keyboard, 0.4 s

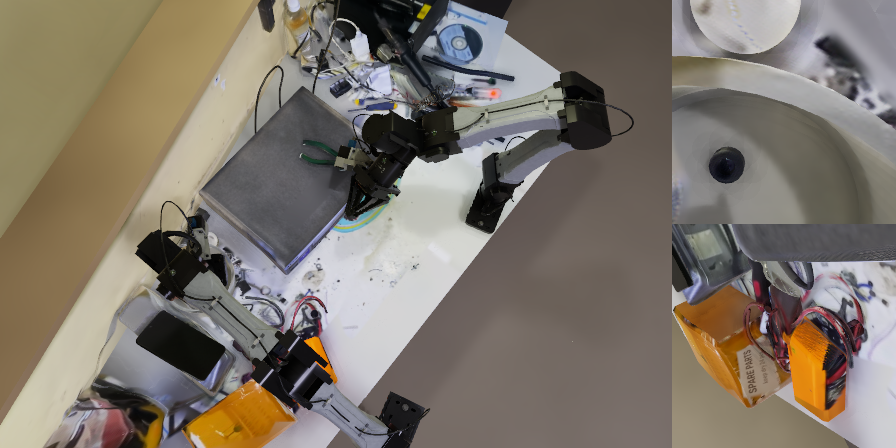R 28 1017 342, -59 54 -60, 57 80 15, 17. L -276 1111 242, -1 96 29, 99 -2 12, 4. Camera 1198, -1 96 30, 100 1 0

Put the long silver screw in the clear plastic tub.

R> a14 r8 s16 k6 j1 x4 L> a10 f26 w9 k1 e4 l1 x4
